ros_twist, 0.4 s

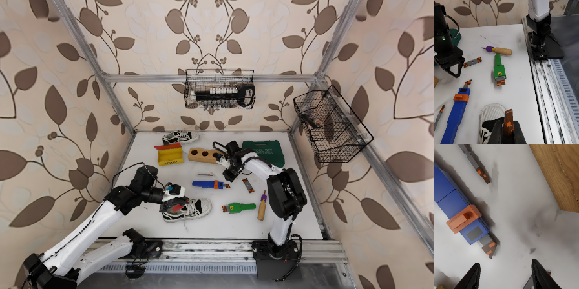R 341 -112 84, 17 22 -96, 77 -63 -1, 54. L 139 80 236, 1 -87 -50, -100 3 -7, 8. Camera -123 -57 912, 63 1 -77, 1 -100 -1

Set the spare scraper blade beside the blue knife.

right_twist: {linear: {x: -0.029, y: -0.099, z: -0.004}, angular: {x: -0.03, y: 0.04, z: -0.42}}
right_gripper: {position: 0.054}
left_twist: {linear: {x: 0.000, y: 0.000, z: 0.000}, angular: {x: 0.00, y: 0.00, z: 0.00}}
left_gripper: {position: 0.000}
